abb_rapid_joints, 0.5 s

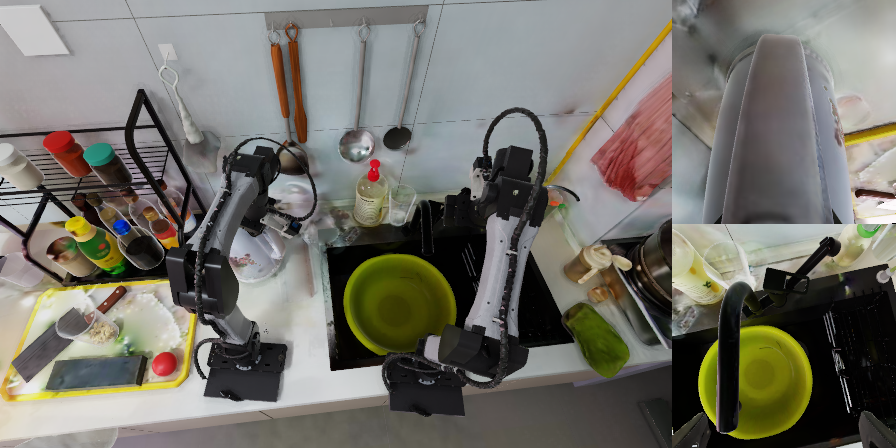R joints -14 76 99 -84 -6 -11, 271 -279 328, 49 -1 -87, -3 -100 0, 93. L joints -7 90 89 -87 -11 97, 277 228 211, 5 18 -98, -97 23 -1, 33. Camera -194 -8 957, 56 3 -83, 7 -100 1
T_ROB_R: MoveAbsJ [-13.7,75.8,98.6,-84.0,-5.8,-10.7], vmax, fine, tool0;
T_ROB_R: g_MoveTo 93.2;
T_ROB_L: MoveAbsJ [-7.0,90.5,88.7,-86.8,-10.7,96.8], vmax, fine, tool0;
T_ROB_L: g_MoveTo 33.5;

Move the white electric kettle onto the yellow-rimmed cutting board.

T_ROB_L: MoveAbsJ [-9.7,84.3,88.4,-88.2,-14.2,90.3], vmax, fine, tool0;
T_ROB_L: g_MoveTo 0.0;
